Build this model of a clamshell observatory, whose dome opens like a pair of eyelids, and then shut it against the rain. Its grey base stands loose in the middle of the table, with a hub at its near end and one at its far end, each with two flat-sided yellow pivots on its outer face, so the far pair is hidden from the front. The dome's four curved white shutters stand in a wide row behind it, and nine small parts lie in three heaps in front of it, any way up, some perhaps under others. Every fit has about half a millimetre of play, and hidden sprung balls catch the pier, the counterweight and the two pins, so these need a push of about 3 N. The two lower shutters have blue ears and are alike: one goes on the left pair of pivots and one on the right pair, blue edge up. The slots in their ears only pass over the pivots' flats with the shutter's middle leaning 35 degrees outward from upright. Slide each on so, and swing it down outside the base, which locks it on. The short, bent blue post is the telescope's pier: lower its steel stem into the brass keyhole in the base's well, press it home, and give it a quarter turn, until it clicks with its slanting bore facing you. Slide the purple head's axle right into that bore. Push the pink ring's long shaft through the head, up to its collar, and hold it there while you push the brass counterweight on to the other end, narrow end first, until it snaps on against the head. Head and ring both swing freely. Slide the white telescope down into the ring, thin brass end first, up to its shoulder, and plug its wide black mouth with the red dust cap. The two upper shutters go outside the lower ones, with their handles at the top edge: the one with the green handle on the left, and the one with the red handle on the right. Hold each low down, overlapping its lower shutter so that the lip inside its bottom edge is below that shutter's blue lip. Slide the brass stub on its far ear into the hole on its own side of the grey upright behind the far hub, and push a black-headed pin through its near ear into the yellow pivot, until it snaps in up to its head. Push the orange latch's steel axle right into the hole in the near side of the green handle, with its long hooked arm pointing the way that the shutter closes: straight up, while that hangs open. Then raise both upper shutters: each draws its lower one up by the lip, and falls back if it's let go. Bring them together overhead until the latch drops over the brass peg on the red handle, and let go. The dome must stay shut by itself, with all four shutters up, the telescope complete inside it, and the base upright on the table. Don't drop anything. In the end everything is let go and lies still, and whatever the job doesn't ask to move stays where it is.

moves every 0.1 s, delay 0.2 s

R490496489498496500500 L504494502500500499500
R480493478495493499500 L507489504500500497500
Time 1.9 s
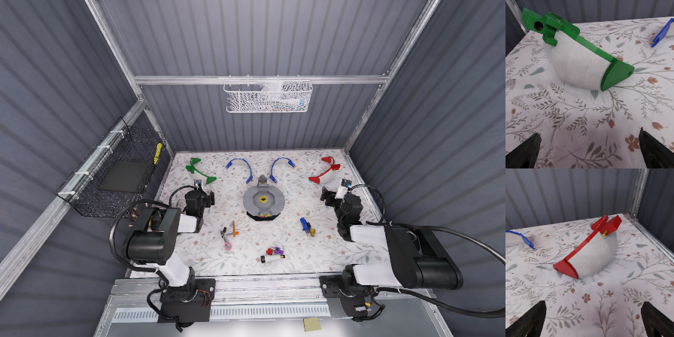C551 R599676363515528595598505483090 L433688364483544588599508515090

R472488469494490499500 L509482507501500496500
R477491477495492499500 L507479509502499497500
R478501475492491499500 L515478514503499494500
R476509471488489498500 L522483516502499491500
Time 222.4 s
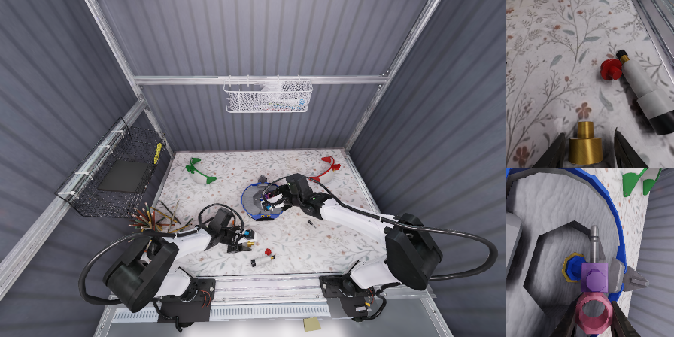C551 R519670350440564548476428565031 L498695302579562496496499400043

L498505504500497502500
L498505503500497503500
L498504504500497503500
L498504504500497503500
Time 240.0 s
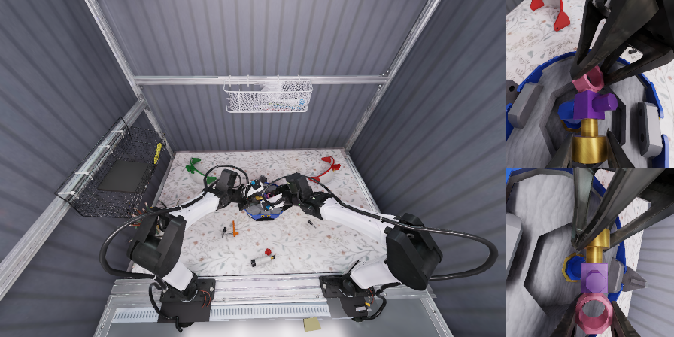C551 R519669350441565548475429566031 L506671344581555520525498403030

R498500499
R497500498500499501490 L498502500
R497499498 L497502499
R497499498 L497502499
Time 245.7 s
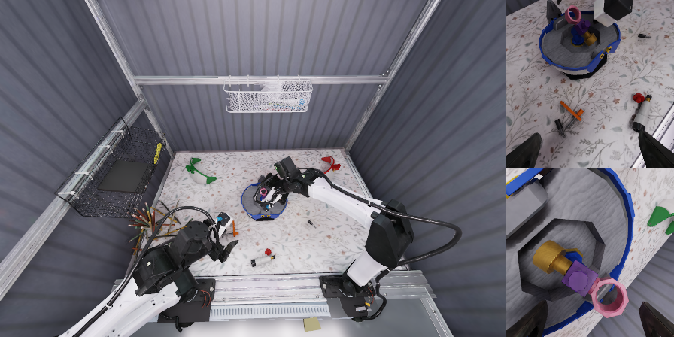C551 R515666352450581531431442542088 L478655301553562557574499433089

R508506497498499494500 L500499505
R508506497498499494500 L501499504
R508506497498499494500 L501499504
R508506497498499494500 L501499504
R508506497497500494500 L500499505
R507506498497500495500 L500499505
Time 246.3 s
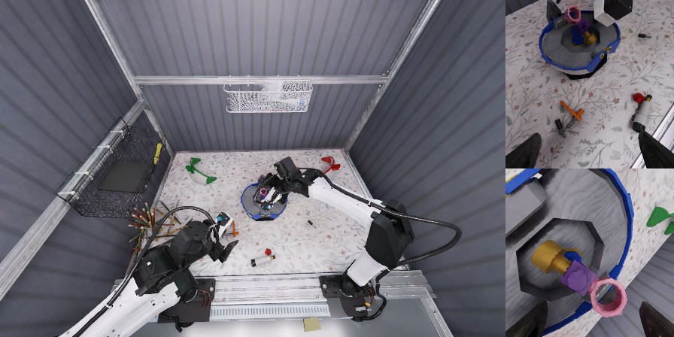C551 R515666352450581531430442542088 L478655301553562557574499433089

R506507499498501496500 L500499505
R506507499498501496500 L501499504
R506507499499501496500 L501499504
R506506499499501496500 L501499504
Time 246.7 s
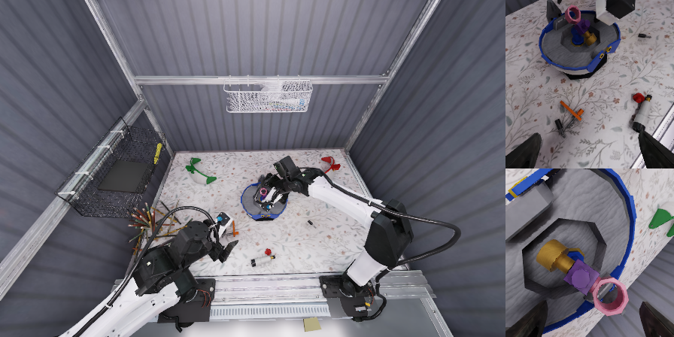C551 R515665352451582529429443541088 L478655301553562557574499433089

R505506500499501497500 L500499505
R505506500499501497500 L500499505
R505506500499502497500 L501499504
R505506500499502497500 L501499504
R505506500499502497500 L501499504
R505506500499502497500 L501499504
R505506500499502497500 L501499504
R505506500499501497500 L501499504
R504506499 L501499504
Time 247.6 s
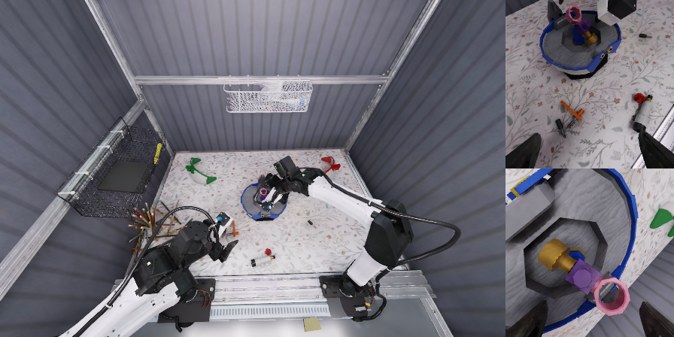C551 R515666352452583530428444541088 L478655301553562558574499433089

R503505499 L501499503
R502503499 L501499503
R502503499 L501499504
R502503499 L501499504
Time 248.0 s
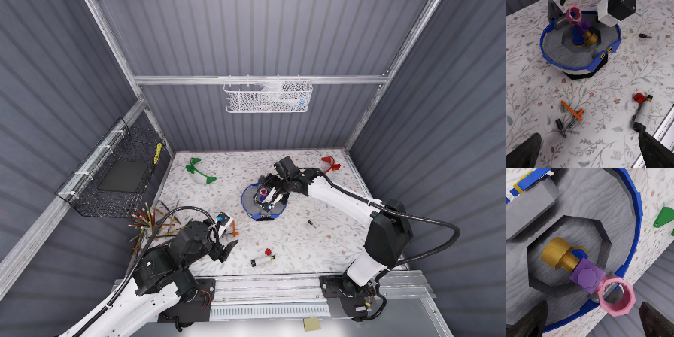C551 R516666352454583530428445542088 L478655301553562558575499433089

R502503499 L501499504
R501503499 L501499503
R506494496 L508509497498504503460
R511485492 L515519491496510506460
R514477490499501500500 L520528486494514509472
R516468490 L522532484493516511493
R514464491499505503500 L524530484494517511500
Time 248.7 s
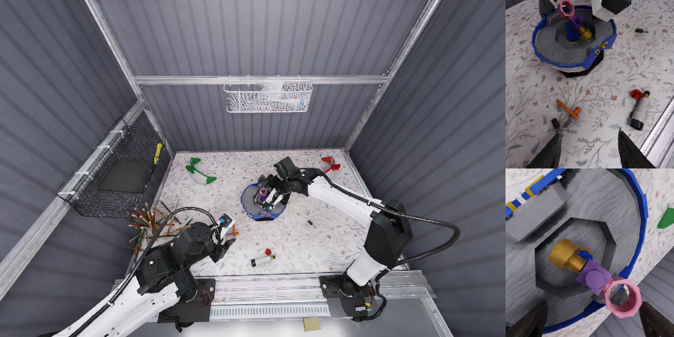C551 R517667350455585528427447543088 L480658299553566553571499430049

R512468493496508505500 L525527484495518510500
R509478496492513506500 L526527484495518509500
R507487496488517507500 L527527483495519508500
R504491497486519509500 L527527483495518508500
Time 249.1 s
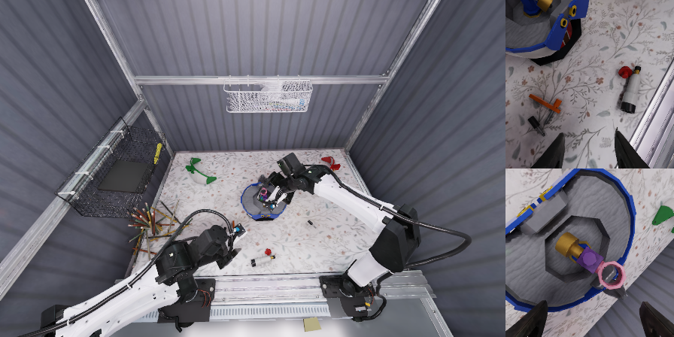C551 R520660349455585528429447547088 L486669294551577538559502419044

R502493498486519509500 L525525484496517507500
R501495498488516508500 L521519487497514505500
R500498498489514507460 L518515489498512503500
R500499499490511506460 L516512491498510503500
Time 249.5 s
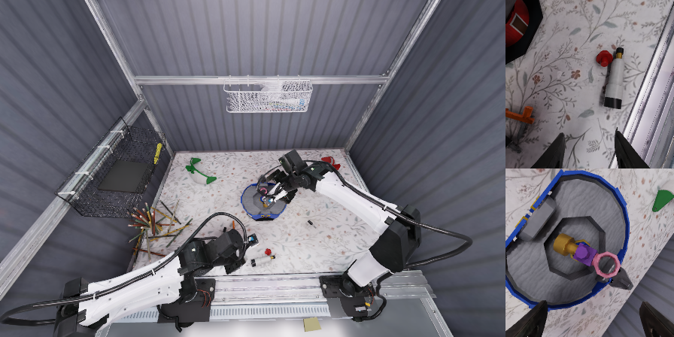C551 R521657349455585527441449563088 L492678288547585524544502410044

R499499499491510505473 L514511492498509502500
R499498500492508505493 L512510493498508502500
R499498500493507505500 L511508494499507501500
R500498499494506505500 L511507493499507501500
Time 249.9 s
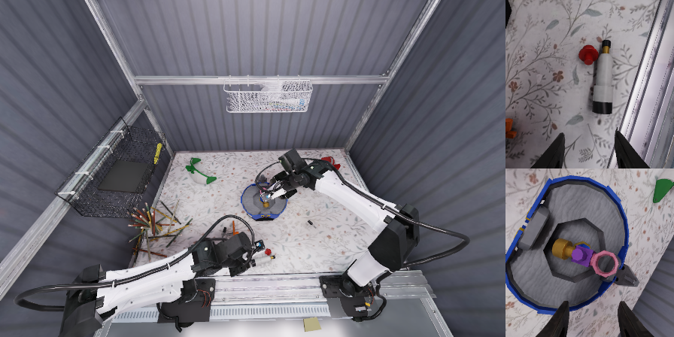C551 R521657349455586526449452571046 L495682286544588519537501407044

R500499500495506504500 L509507494498506502500
R499498500491510505500 L507505496498505501500
R499498500488515507500 L506502497499503500500
R498498501485519508500 L506499498
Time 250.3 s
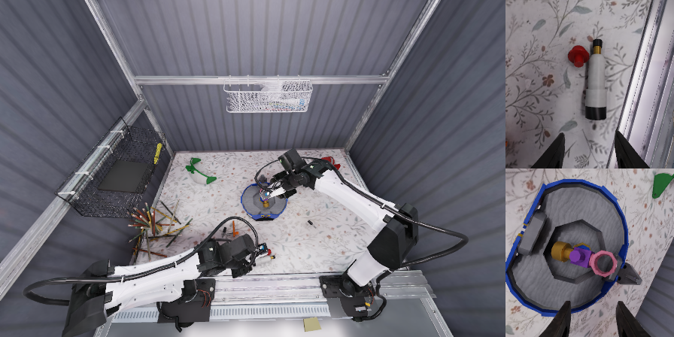C551 R521657349455586525456454577043 L497685284543589515532501405044

R499499500484521509500 L505499499
R498499500483522509500 L504500499
R498499499482522509500 L504500499
R498498499482523509500 L504500499
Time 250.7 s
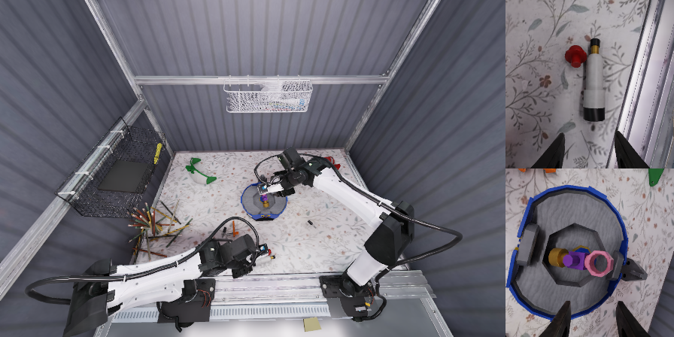C551 R520657349455586524472461588043 L497685284543589515531501405044

R499498499482523509500 L504500499
R499499498486517507500 L504500499
R500499498491511505500 L504500499
R500499498494505504500 L503500499
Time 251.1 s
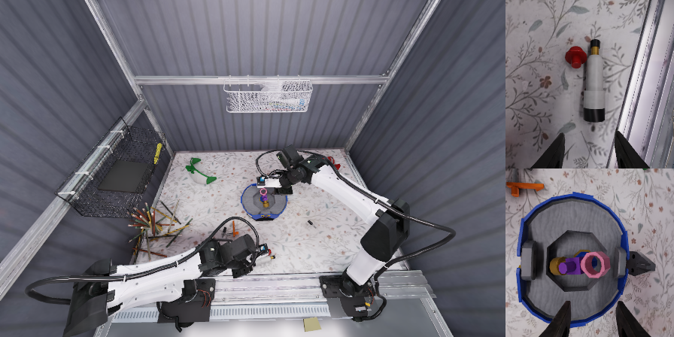C551 R520657350455587521493473596043 L498685284543589515531501405044

R500498498496503503500 L503499499
R499498499497502503500 L502498500
R499498499497501503500 L502498500
R499498499497501503500 L502498500
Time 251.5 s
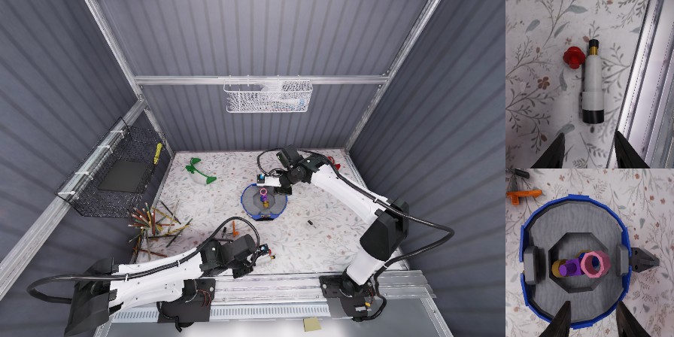C551 R520657350455587521500477597043 L498686284543589514530500405044

R499498499498500503500 L502498500
R499497500498500503500 L502498500
R499498500498500503500 L502498500
R499498500498500503500 L502498500
R499498500498500502500 L502498500
R500498500498500502500 L502498500
R500498500498500502500 L502498500
R500498499498500503500 L501498500
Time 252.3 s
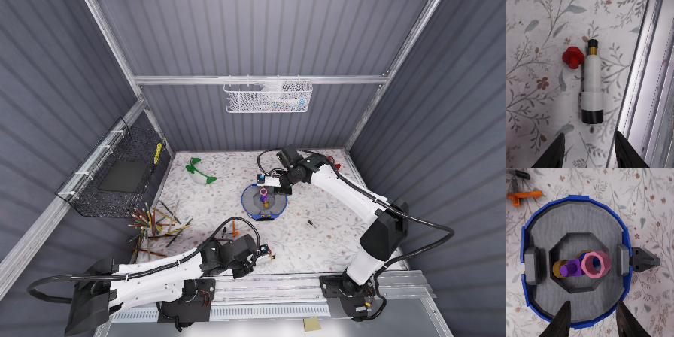C551 R520657350455587520500477597043 L498686284543589514530500405044

R499498500498500503500 L501498501
R499497500498500503500
R499497500498500503500
R500498500498500502500
R500498500
R500497500
R500498500498500503500
R499498500499500503500
R499498500
